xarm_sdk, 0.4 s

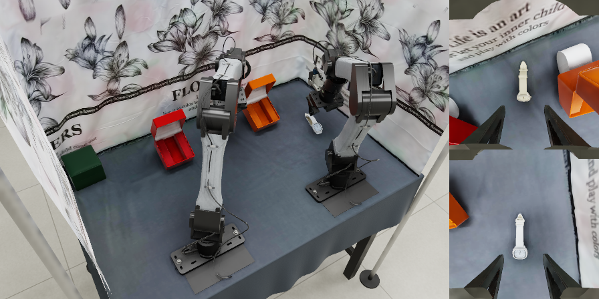R 239 -347 79, 29 -8 -95, -20 -98 2, 63. L 389 -62 91, 28 -8 -96, -33 -94 -2, 63. Camera -492 466 962, 60 -35 -72, -51 -86 0
right.set_servo_cartesian([239.0, -346.7, 78.7, 178.5, -17.3, -10.9])
right.set_gripper_position(576)
left.set_servo_cartesian([388.6, -62.4, 90.7, -178.8, -17.0, -19.9])
left.set_gripper_position(578)

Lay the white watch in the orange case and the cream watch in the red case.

right.set_servo_cartesian([240.0, -344.4, 77.2, 179.7, -17.5, -11.5])
right.set_gripper_position(588)
left.set_servo_cartesian([389.0, -65.6, 86.5, -179.5, -16.4, -20.3])
left.set_gripper_position(591)
